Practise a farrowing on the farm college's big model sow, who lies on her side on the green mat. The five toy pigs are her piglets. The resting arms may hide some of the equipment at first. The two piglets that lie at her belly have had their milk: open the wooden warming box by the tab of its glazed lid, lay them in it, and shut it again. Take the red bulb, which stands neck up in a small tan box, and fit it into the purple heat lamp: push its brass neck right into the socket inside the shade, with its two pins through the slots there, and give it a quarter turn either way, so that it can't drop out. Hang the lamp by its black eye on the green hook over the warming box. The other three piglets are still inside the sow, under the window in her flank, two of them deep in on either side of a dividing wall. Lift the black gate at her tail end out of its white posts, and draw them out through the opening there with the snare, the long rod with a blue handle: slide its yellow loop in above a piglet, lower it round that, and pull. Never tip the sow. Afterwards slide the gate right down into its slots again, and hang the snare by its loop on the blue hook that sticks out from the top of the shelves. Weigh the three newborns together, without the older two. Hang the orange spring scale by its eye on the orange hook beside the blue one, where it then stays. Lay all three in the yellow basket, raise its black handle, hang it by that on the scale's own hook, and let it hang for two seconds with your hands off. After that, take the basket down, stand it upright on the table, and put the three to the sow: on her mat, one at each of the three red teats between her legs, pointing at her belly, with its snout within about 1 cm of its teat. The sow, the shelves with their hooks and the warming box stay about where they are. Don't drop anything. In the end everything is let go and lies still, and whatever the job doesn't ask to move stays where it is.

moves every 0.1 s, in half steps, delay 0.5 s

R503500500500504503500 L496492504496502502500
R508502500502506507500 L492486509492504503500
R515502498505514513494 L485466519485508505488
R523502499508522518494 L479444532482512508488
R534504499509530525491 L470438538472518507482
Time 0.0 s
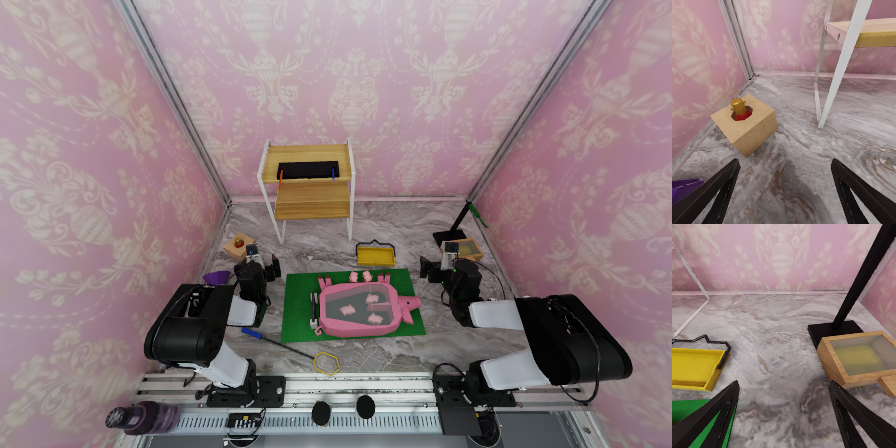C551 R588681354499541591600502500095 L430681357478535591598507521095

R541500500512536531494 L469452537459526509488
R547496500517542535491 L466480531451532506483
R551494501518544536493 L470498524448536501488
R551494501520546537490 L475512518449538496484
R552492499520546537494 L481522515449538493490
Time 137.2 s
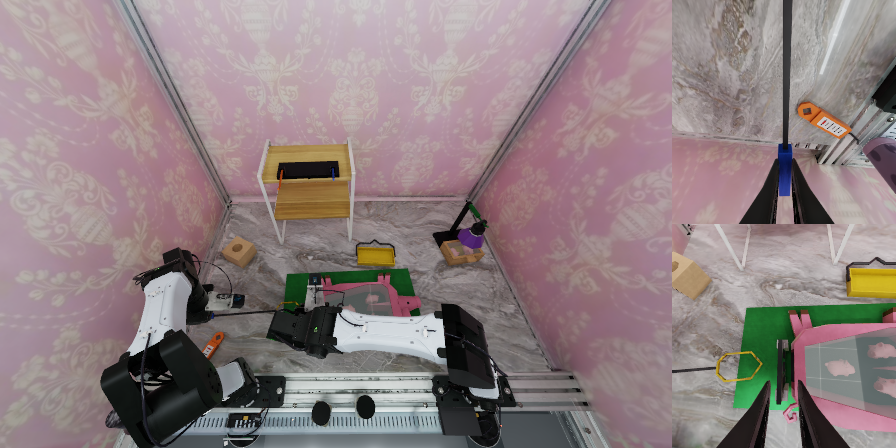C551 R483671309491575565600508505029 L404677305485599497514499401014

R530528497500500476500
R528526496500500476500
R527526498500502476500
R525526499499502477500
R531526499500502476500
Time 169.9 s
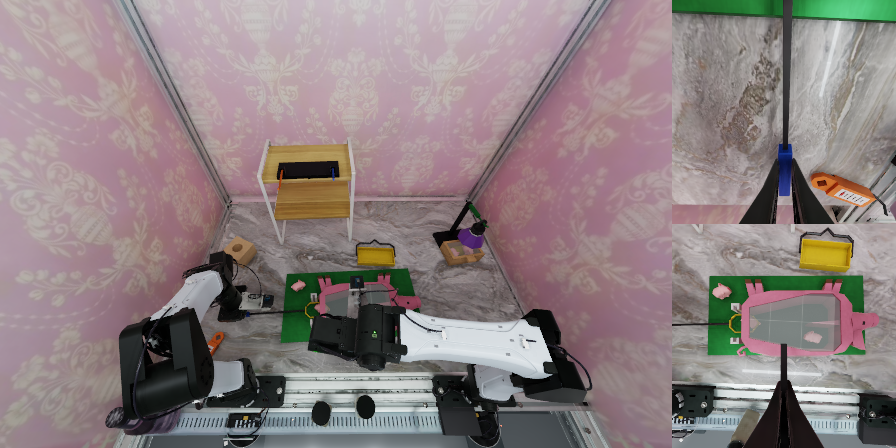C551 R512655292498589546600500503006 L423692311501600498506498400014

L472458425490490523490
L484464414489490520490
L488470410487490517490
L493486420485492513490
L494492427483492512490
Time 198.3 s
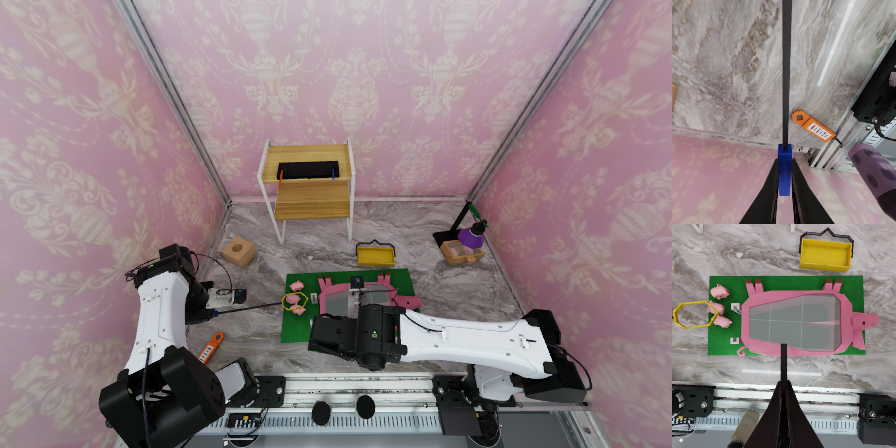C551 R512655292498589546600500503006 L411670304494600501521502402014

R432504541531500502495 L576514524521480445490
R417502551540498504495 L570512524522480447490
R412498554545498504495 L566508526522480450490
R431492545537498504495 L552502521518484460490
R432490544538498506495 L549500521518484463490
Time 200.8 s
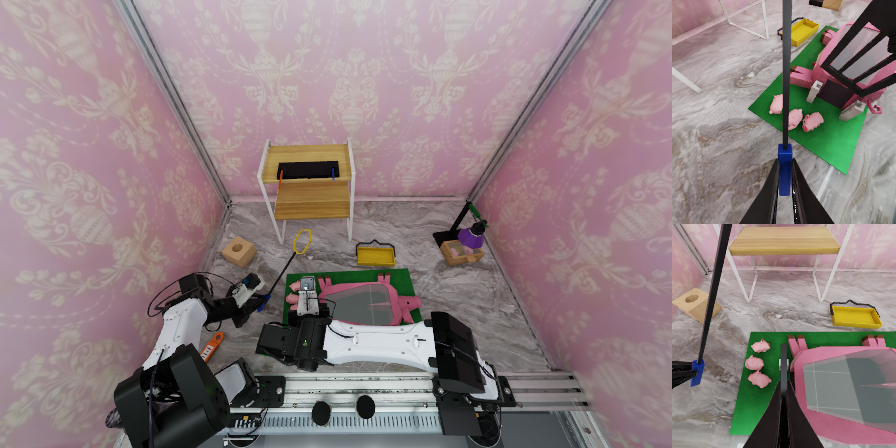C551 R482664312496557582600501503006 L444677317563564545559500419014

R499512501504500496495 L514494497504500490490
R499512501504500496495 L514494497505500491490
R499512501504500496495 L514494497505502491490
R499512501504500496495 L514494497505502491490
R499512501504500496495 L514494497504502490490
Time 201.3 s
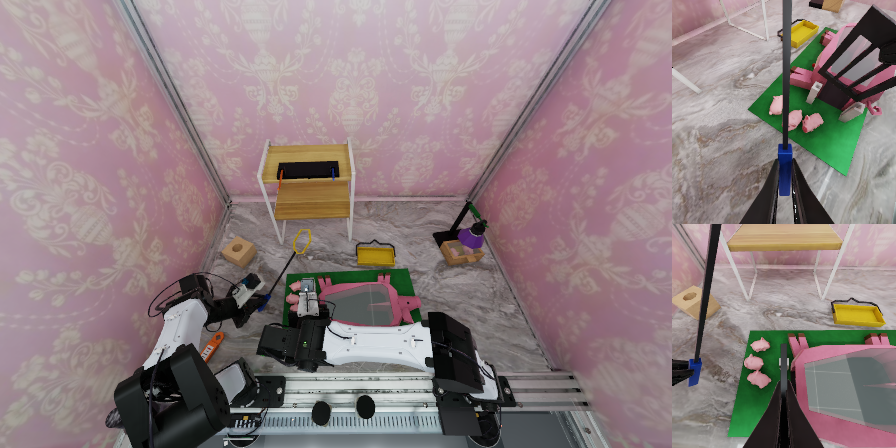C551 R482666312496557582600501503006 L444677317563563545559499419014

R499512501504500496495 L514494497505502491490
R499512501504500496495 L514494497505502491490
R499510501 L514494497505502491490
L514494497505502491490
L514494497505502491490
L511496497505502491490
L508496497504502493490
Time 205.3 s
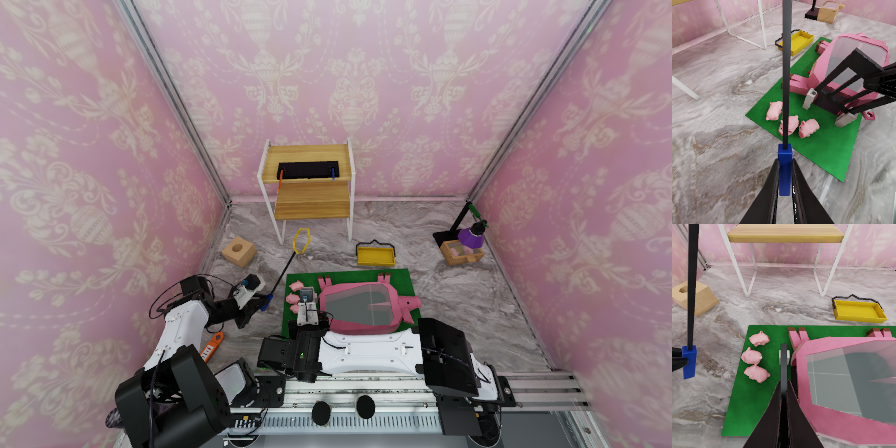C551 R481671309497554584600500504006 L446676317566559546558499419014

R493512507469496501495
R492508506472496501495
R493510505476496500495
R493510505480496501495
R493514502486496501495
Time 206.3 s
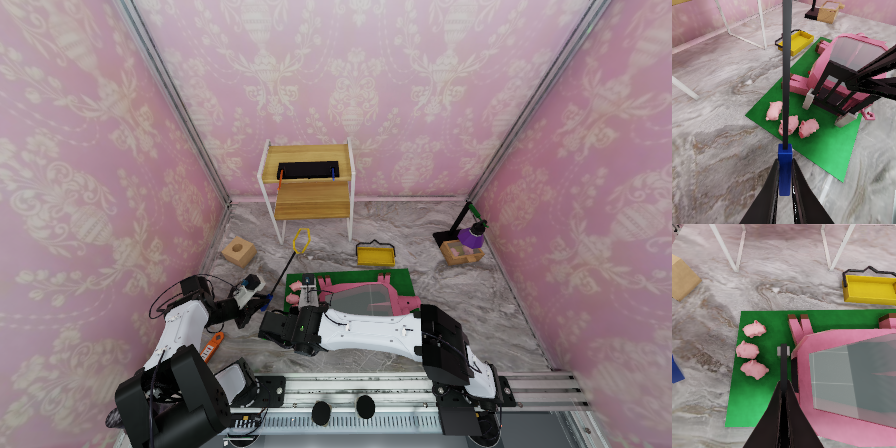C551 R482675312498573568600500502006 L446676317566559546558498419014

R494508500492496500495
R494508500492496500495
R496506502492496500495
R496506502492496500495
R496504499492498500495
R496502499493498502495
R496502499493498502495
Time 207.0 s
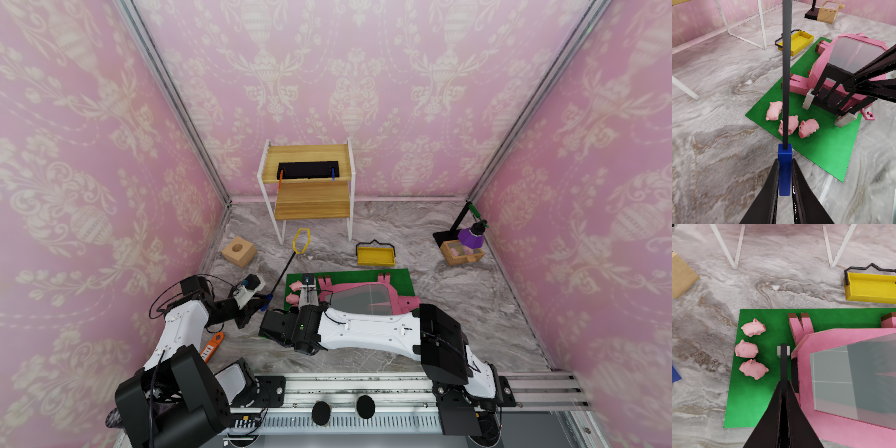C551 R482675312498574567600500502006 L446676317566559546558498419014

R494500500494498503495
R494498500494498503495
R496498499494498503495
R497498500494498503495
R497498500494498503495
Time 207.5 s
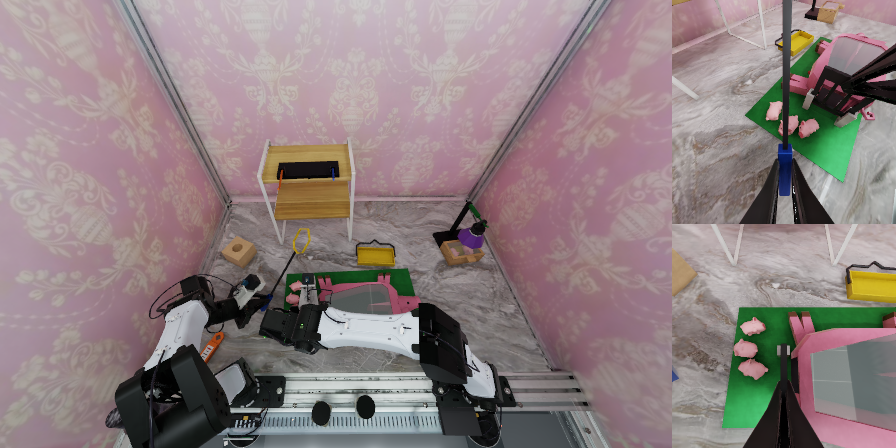C551 R482676313499575566600500503006 L446676317566559546558498419014

R497498500494498503495
R496498499494498503495
R497506500
R497514500
R499520501
R499524501
R497522503
R497520503
R497522503
R499524501
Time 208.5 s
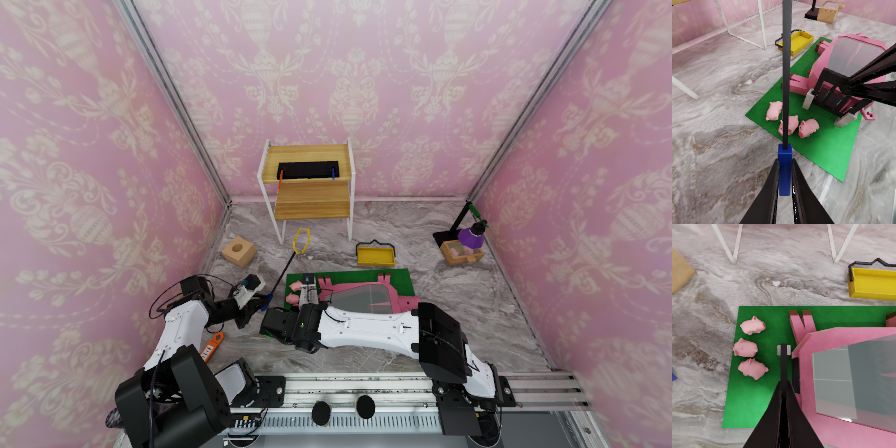C551 R481677313498576565600500503006 L446676317566559546558498419014

R499520501499500499520
R499514501499500499520
R499508501499500499516
R497502503
R497500503
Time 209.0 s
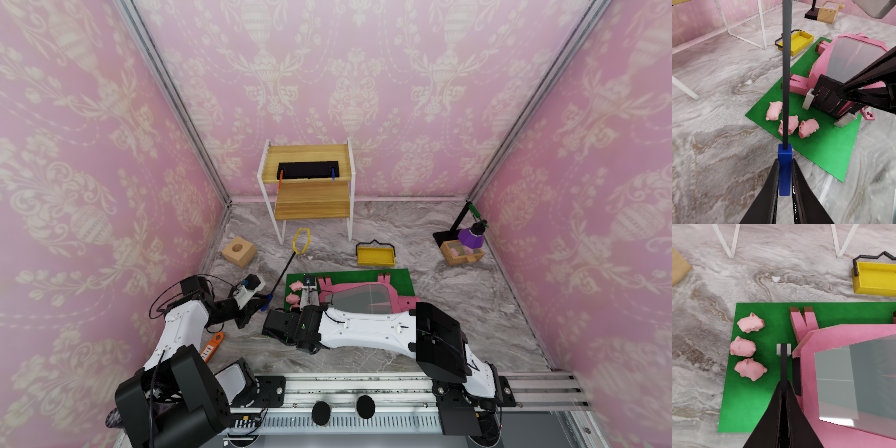C551 R482681313497576565600501503006 L446676317566559546558498419014

R497500503
R499486499
R498472493
R498450487
R496432480
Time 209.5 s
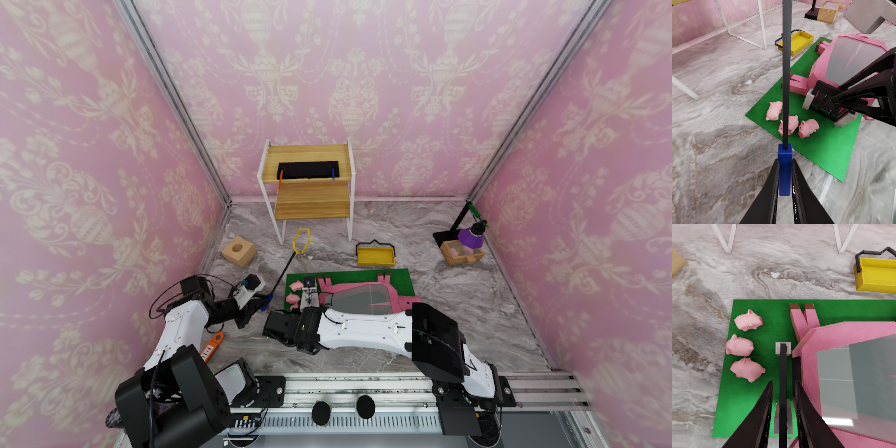C551 R482683313498576565600500503025 L446676317566559546558498419014

R498420473497500503500
R502414469
R515412475500498506500
R528412485505494507500
R550414502516488512500
R564416519525480517500
R550428525525480517500
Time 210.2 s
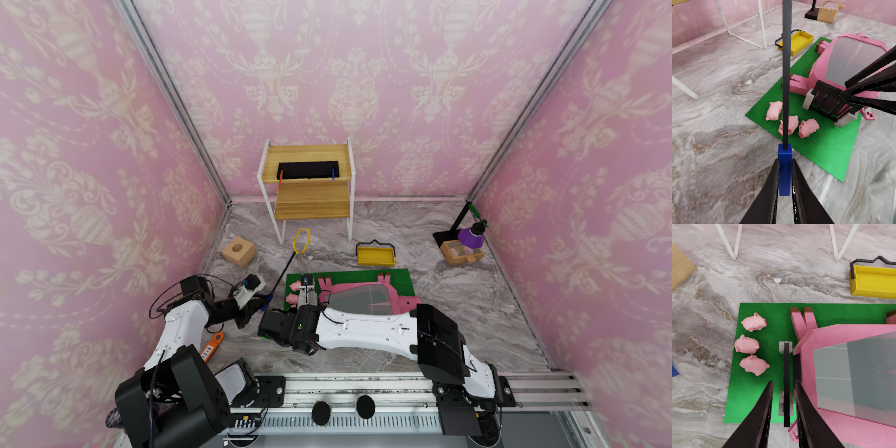C551 R481676311498577564600499504025 L446676317566559546558498419014

R538422538532478524500
R533420550538476527500
R539432547535480521500
R537418548536478525500 L509498508500496500490
R533410550539476531500 L518496516501494499490
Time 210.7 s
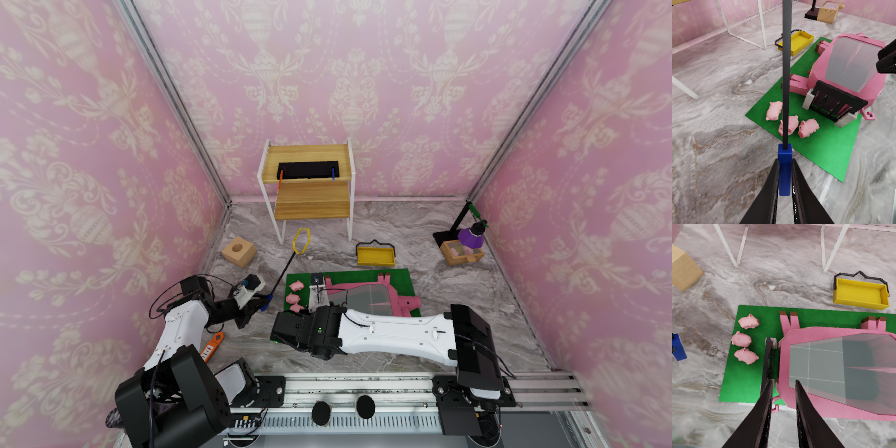C551 R490667308494575566599499511025 L446676317566559546558498419014

R533424541536478525500 L519494518504492498490
R534416543535476527500 L528484537508486497490
R530414541536472528500 L539480552511478497490
R530426533532474524500 L536478555511478497490
R530420533534472526500 L532474568511470497490
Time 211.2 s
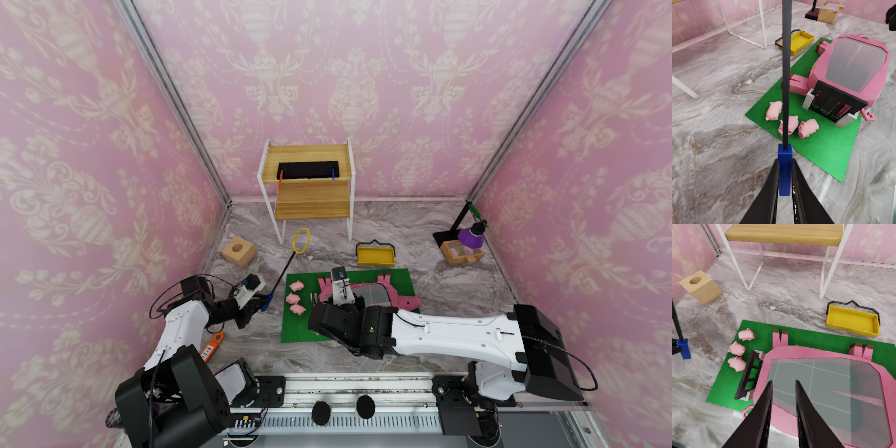C551 R502661314478563574597504525025 L447676317567559546558497419014

R525416529535468527500 L529470584514464497490
R526422524534468526500 L530470582515464498490
R532418527535468527500 L533462588521460495490
R528414523538466527500 L532452598527454495490
R526422519536468525500 L528448597530454495490
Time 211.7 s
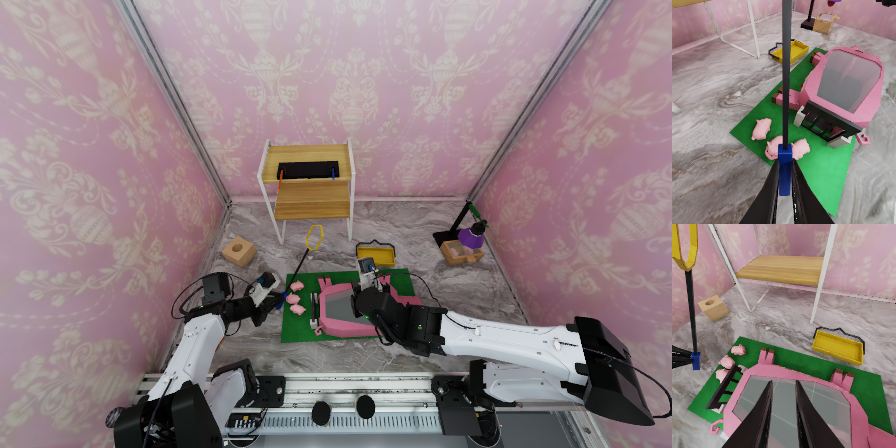C551 R514654321465548580593507537025 L458676319568556547560495420014

R525420515538466524500 L532446601532450492490
R525418512538464524500 L534444605536444490490
R521422506535466521500 L526442598536446490490
R523418505536464523500 L528434597542442487490
R524418503539462523500 L528424599548438484490
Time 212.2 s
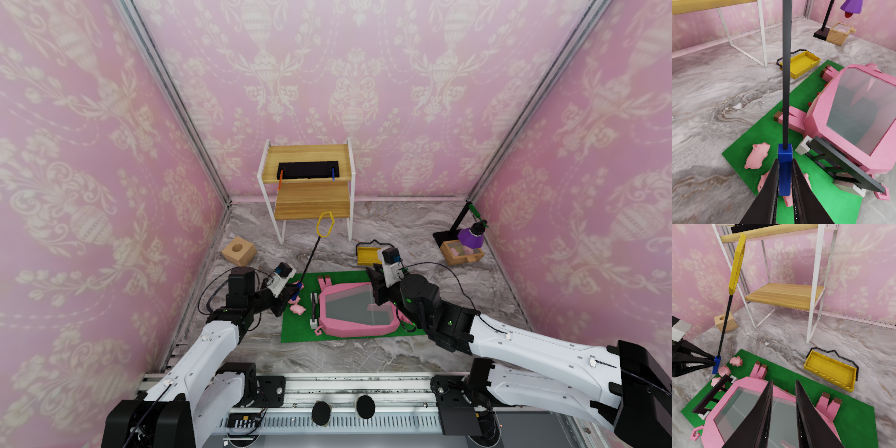C551 R525648328451532581587509549025 L470676326564555554567493427014

R530422503540464521500 L528420599552434482490
R528422499540464518500 L532412595554436480490
R517424491539464517500 L522402594556434478490
R515430490537466516500 L518400590554436477490
R509440487533468511500 L513400580551440474490
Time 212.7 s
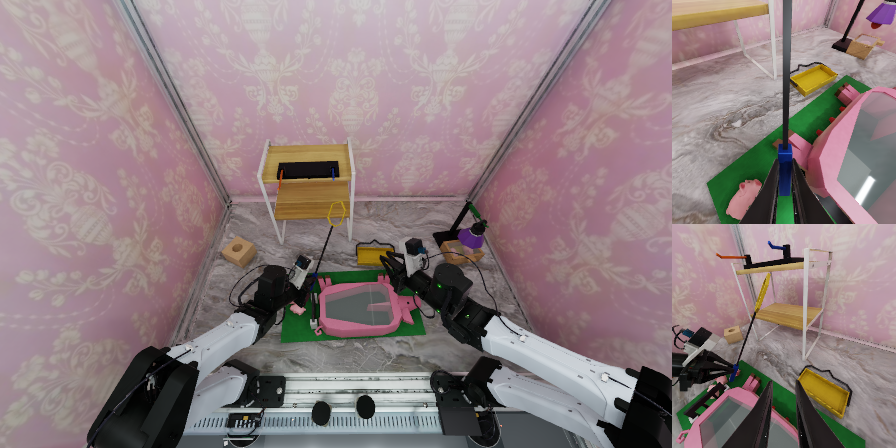C551 R534641335440517578580510559025 L481677335553552567579498439014

R508446486530472512500 L508400573549446474490
R501450482524478509500 L498404558543454474490
R499454480522482509500 L495412550539460476490
R501460482519486506500 L495420541535464477490
R504464487516488506500 L499426540533466479490
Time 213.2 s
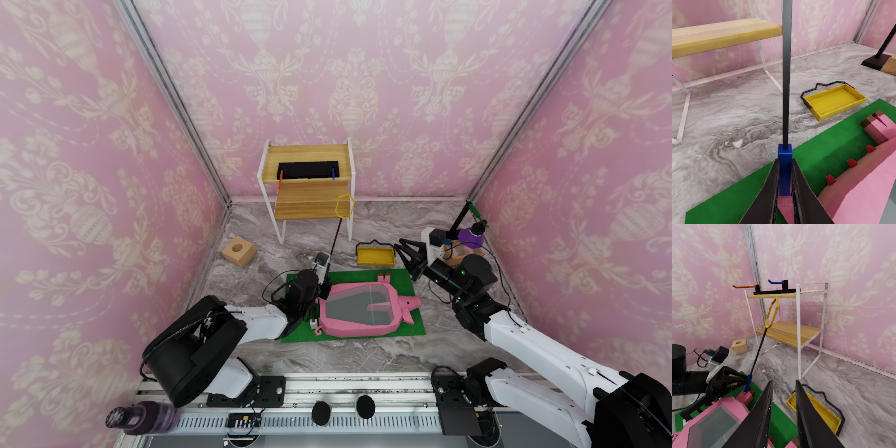C551 R543634340430501572572508569025 L492678345536541584591507458014

R502472489514490505500 L500430535530470479490
R501474487512492505500 L498432534530470479490
R499472486512494505500 L497434530528472479490
R499474486510496504500 L497436527526474481490
R501476487510496504500 L494438524523474481490
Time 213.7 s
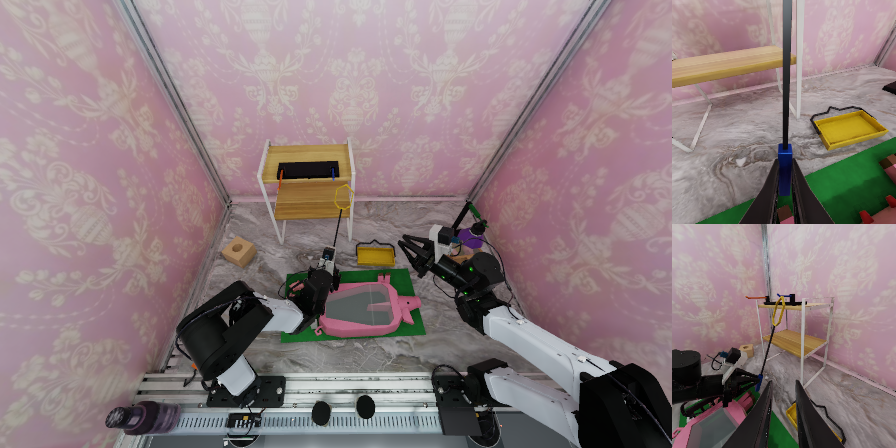C551 R544631340425493565565504576025 L496674351524529593596508473014

R501476487510496504500 L491440522523476481490
R501476487510496504500 L489442520522480482490
R501476487510496504500 L488446516519482482490
R501476487510496504500 L488446516519482482490
R501478490509496503500 L488446516518482484490
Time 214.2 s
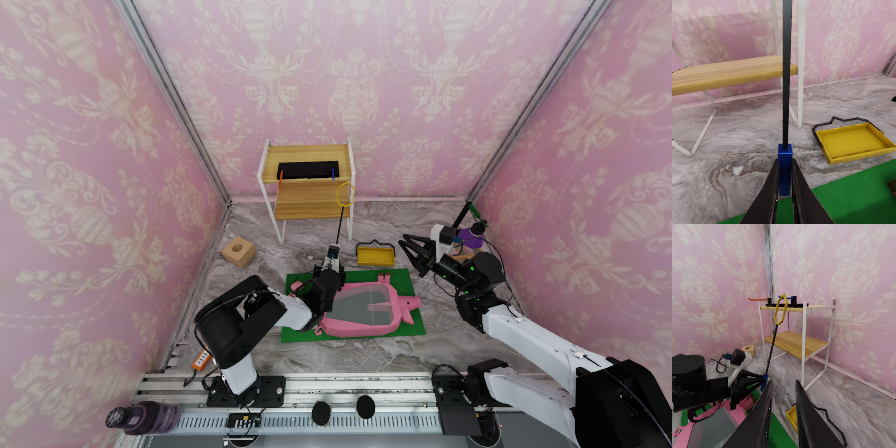C551 R545630340424492564564504577025 L498672354518523596598508480014

R501484493507498501500 L488446516518484484490
R501490496 L489448515518484484490
R500494497 L489448515518484484490
R500496497 L489448515518484484490
R501496499 L489448515518484484490
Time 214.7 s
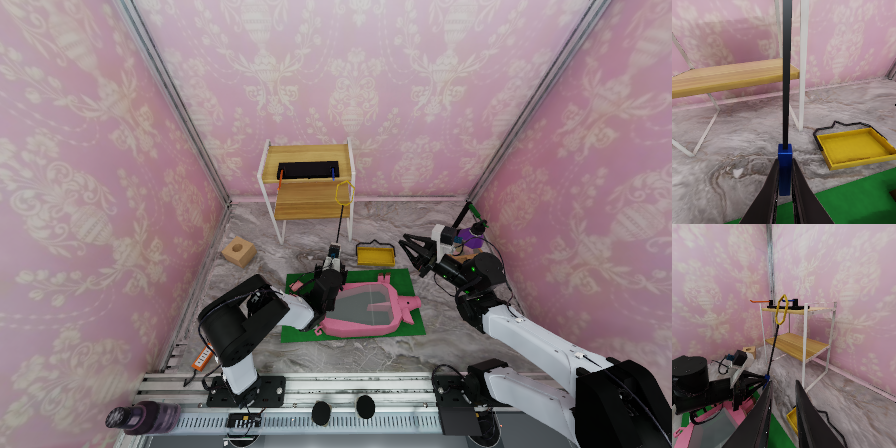C551 R544629339423490563563503578025 L498671354516521596598508482014

R501496499 L489448515518484484490
R501496499 L491452513518486484490
R501496499 L490462510514488488490
R501496499 L492476506508492491490
L494486503505494494490
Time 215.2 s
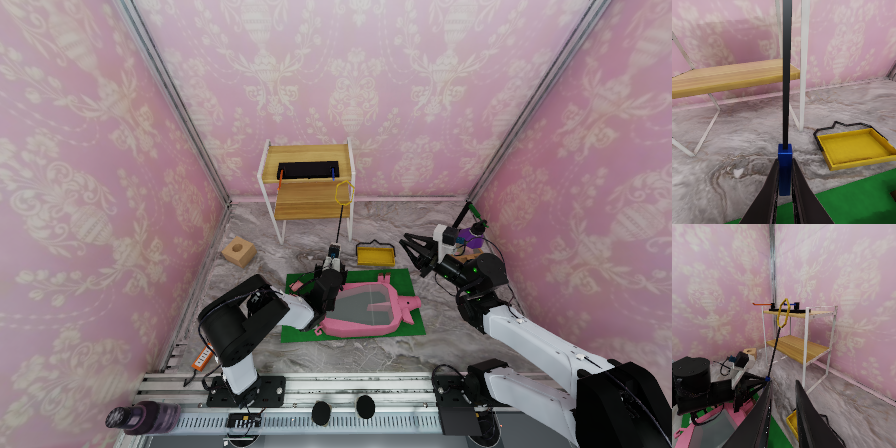C551 R545628338422489562562502578025 L498671354515521597598508483014

L497488503504496496490
L497488503504498496490
L499490501504498496490
L499490501504498496490
L499490501
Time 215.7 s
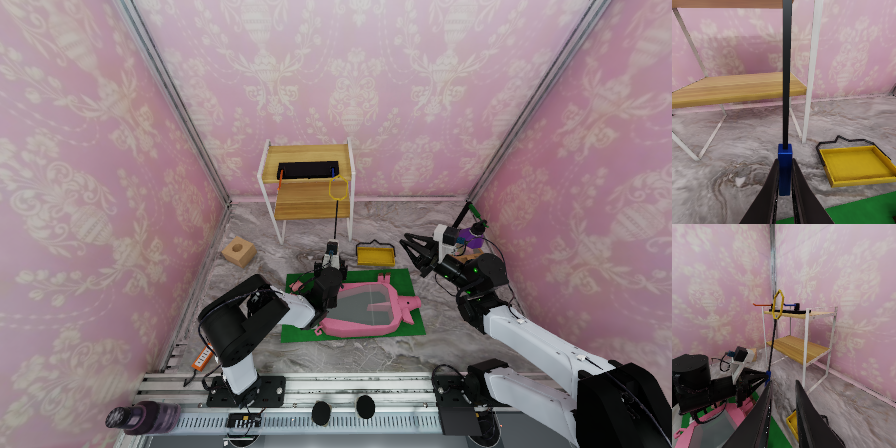C551 R545627338422488562562501578025 L497666356511515598599504488014

L499490501
L499492501
L499492501
L499494501
L499494501
L499496501
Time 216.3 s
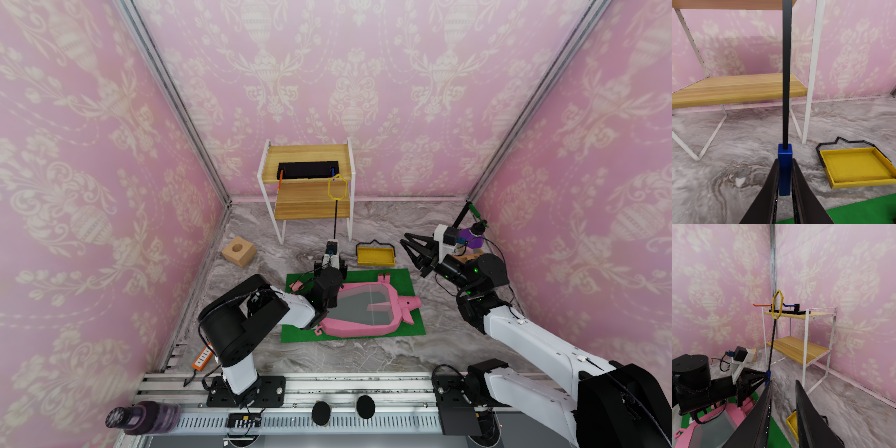C551 R545627338423488562562501578025 L497666356511514598599503489014

L499496501
L499496501
L499496501
L499496501
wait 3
L500498508500494500490
L503498514500490500490
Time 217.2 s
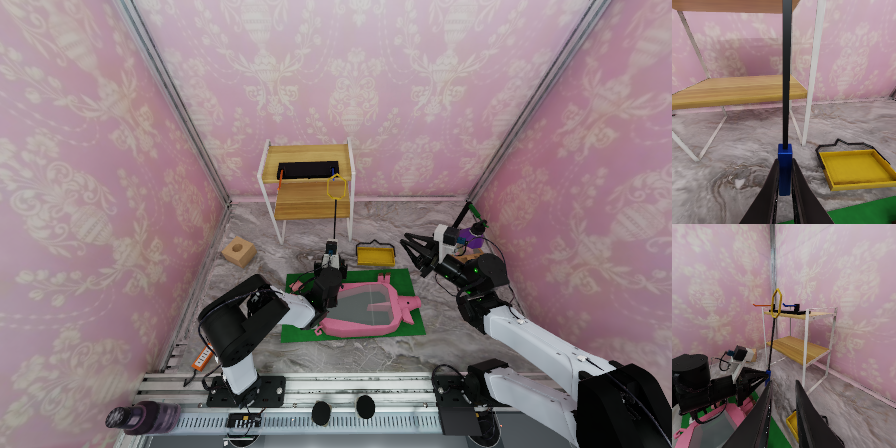C551 R545627338423488562562501578025 L497665356511513599599502489014

L507502525500484500490
L507508531497480503490
L503516538496478504490
L497518541495476506490
L493520543495476506490
L493522543493478507490
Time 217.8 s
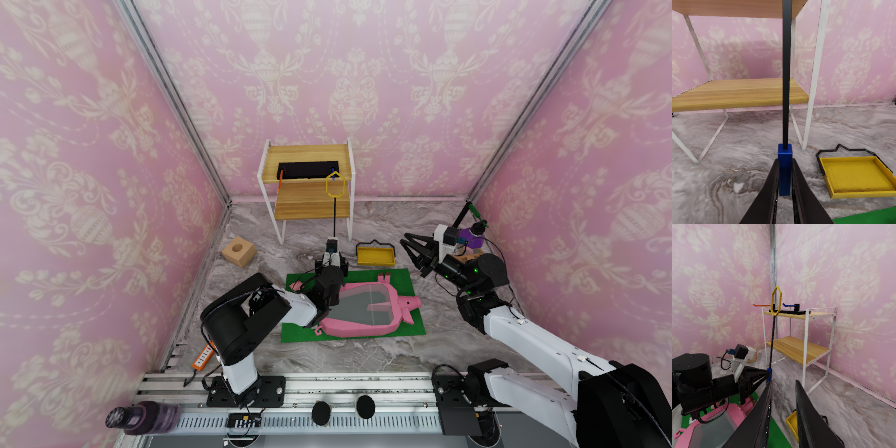C551 R545627338423488562562501578025 L498664358508511599600501492014

L490530534493480507490
L485538527493484507490
L484546515493486507490
L485546508493490507490
L487532505496492504490
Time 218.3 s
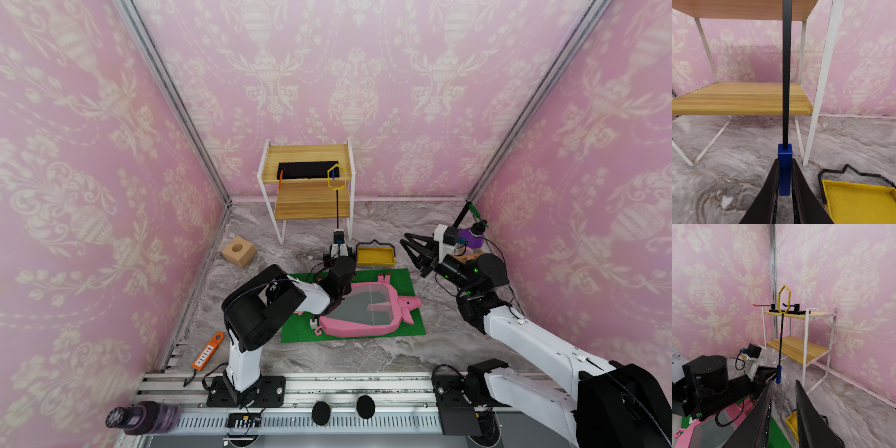C551 R545627338423488562562501578025 L501663366496509600600499504014

L489522503497494503490
L492516503
L494518503
L494518503
L494520503499496501490
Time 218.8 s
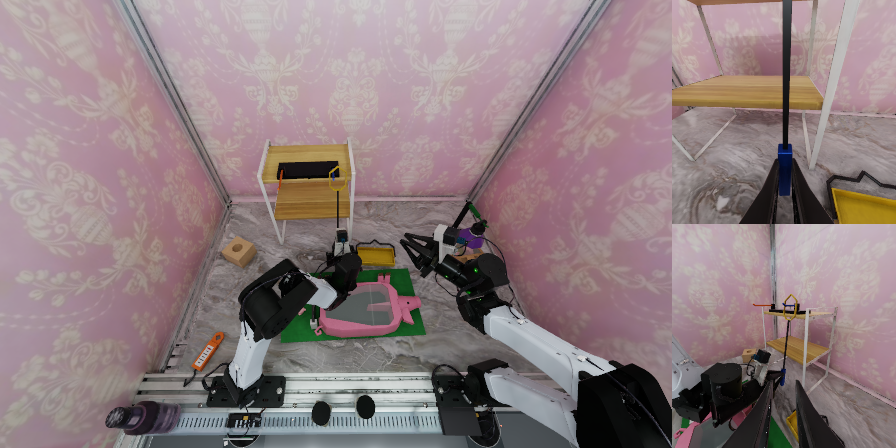C551 R545627338423488562562501578025 L501669370488511599599502512014

L496520502
L496516502
L494512500
L494508500
L497508500
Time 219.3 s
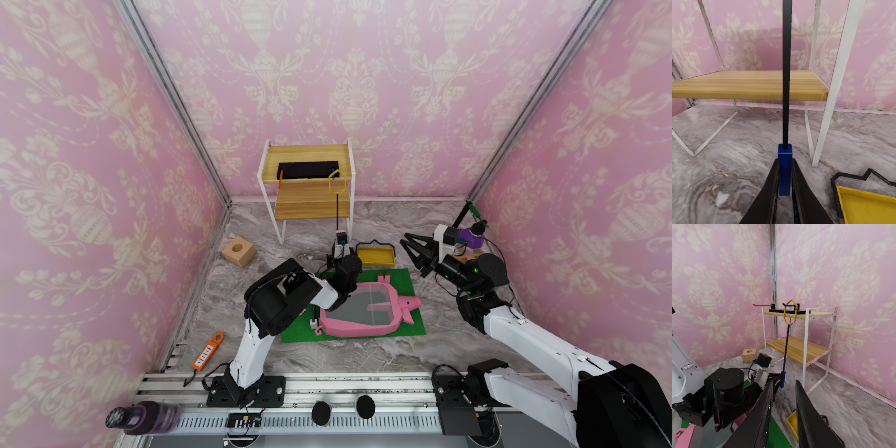C551 R545627338423488562562501578025 L501672370486511598599502513014

L497508500
L496508499
L494508500
L494508500
L497508500
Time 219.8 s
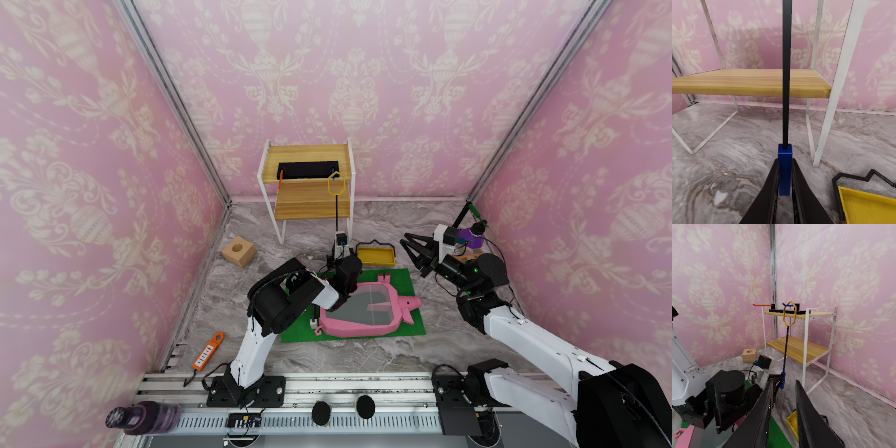C551 R545627338423488562562501578025 L500674370485511598599501515014

L496508499
L496508499
L497508500
L497508500
L497510500
L496512499
L497512500497498503535
L494512500497498503535
L494512500497498503527
L494518497495500506500
L496522499493500507500
L496522499493500507500
L497518489489500506500
L498514479483500506500
L499508463473500505500
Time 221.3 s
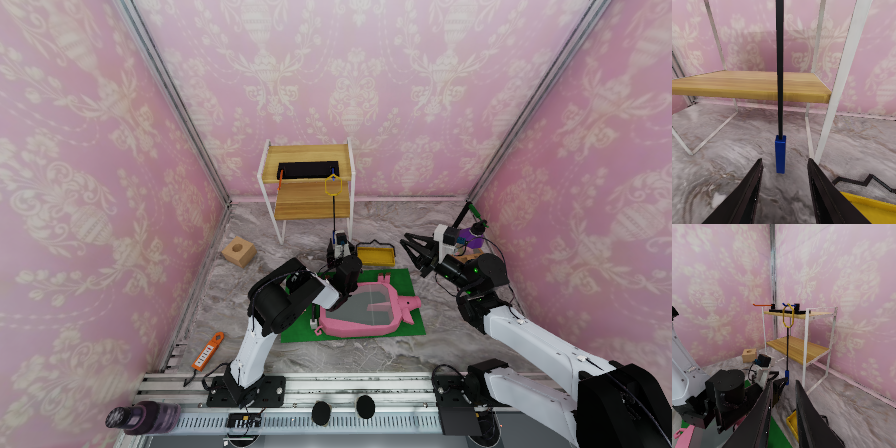C551 R545627338423488562562501578025 L501672370485509598599499515047

L498496449466502504500
L507500452458504504500
L511524459449508505500
L519560471441512511492
L524582474434516512492
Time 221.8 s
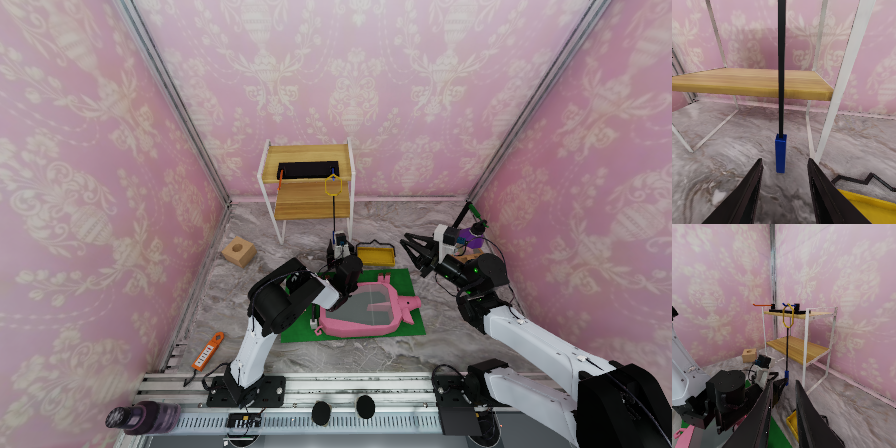C551 R545627338423488562562501578025 L501674370484512598599499516047

L526584472434518512491
L526582469434518512500
L520588467435518514494
L517596464437518515500
L511598461438516517495
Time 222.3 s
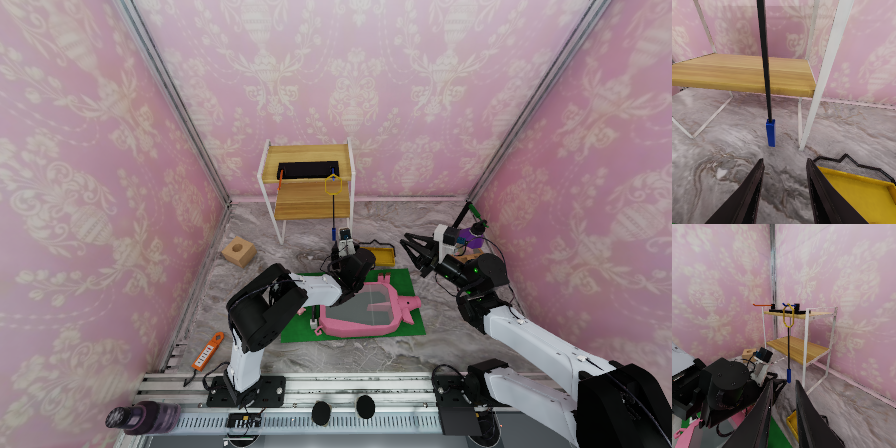C551 R545627338423488562562501578025 L506670365489530595599497513042

L509590464443516515500
L503578467447514513500
L496568469452510513500
L486560471461508513500
L486556471465506514500
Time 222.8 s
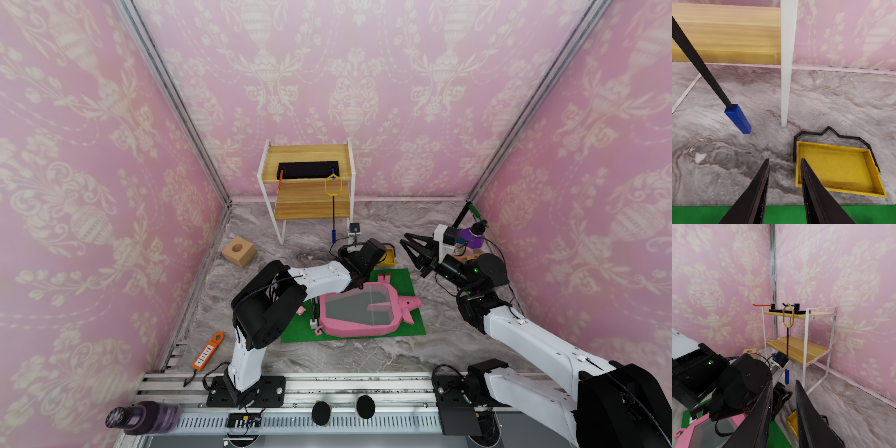C551 R545627338423488562562501578025 L515676365499555584600497503032

L485554472467506513500
L486548476469504512500
L484546477471504511494
L482546475471504511494
L481544477474504511500
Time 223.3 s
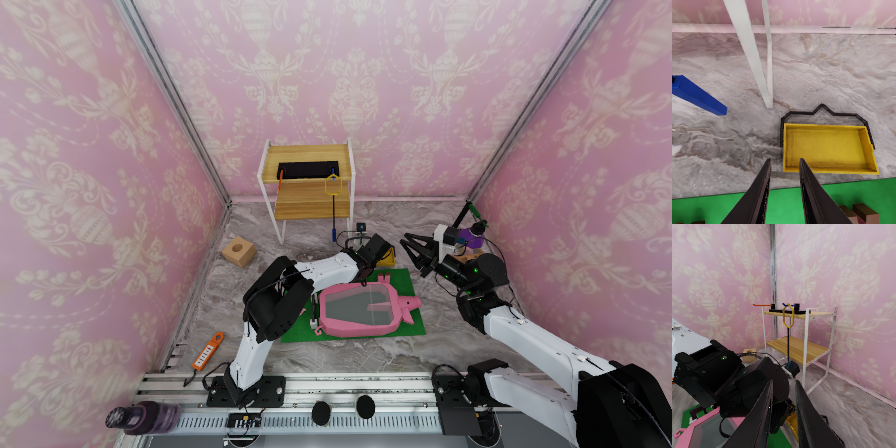C551 R545627338423488562562501578025 L520683363504570571600498496030

L481542480475504512500
L478538480478502512500
L478536480481502512500
L475534480483500512500
L474532481483500512500
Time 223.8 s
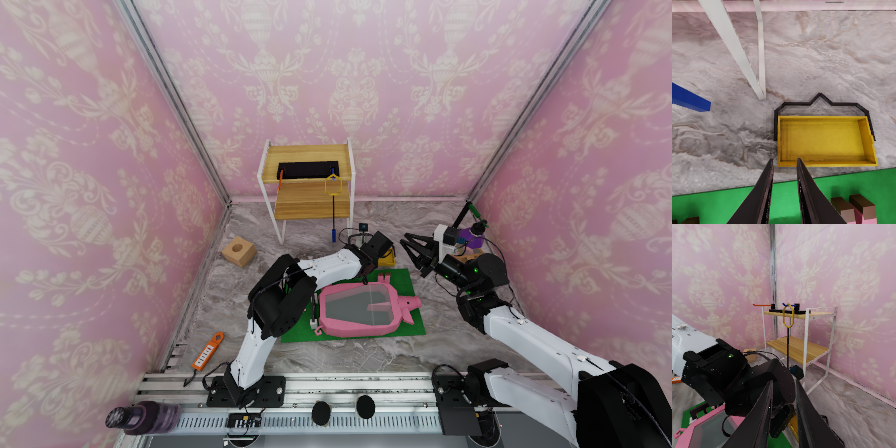C551 R545627338423488562562501578025 L523686362506576564600498493025

L474532481483500512500
L474532481485500510500
L474532481485500510500
L474532481486500512500
L474530481486500512500
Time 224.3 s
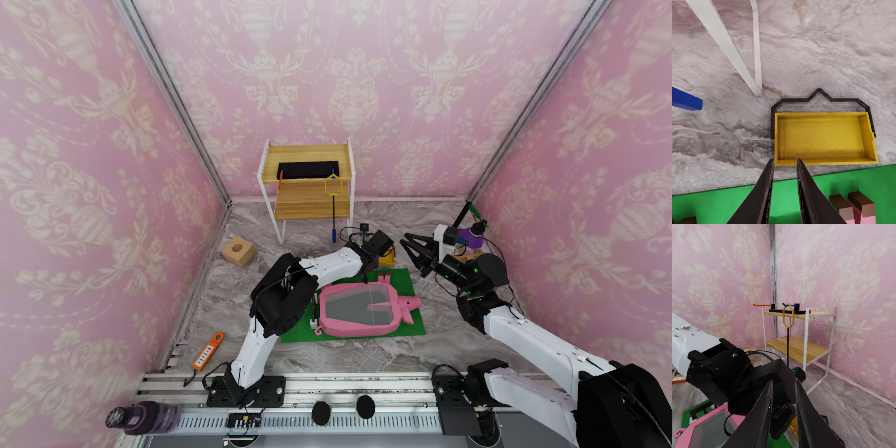C551 R545627338423488562562501578025 L523687362507579561600498492025

L472532483486500512500
L472532483486500512500
L474532481486500512500
L472530483486500512500
L474530484486500512500
